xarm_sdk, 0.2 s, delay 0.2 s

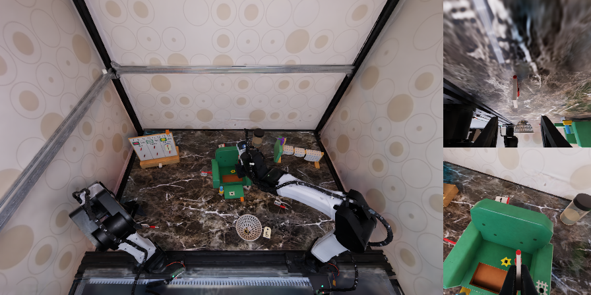R 374 -31 187, 80 25 -54, 35 -93 8, 3. L 147 401 63, -6 -50 -86, 99 -12 0, 48. Camera -123 63 884, 64 -1 -77, -1 -100 1
right.set_servo_cartesian([374.3, -31.4, 187.1, 171.9, -56.7, 27.2])
right.set_gripper_position(28)
left.set_servo_cartesian([147.5, 400.5, 63.0, 180.0, 30.4, 83.3])
left.set_gripper_position(426)

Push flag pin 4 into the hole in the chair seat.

right.set_servo_cartesian([380.4, -13.0, 156.3, 180.0, -62.1, 20.2])
right.set_gripper_position(0)
left.set_servo_cartesian([146.2, 395.9, 64.3, 180.1, 31.4, 83.4])
left.set_gripper_position(432)
